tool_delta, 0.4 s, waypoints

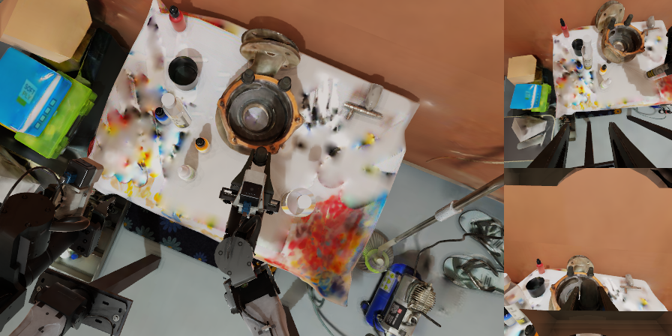R 19 744 92, 24 4 97, 97 -2 -24, 26. L -247 695 23, 28 80 53, 88 1 -48, 49. Camera 972, 1 100 10, 100 -1 0

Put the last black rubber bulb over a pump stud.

R475490497497505507497 L500499500500500500501
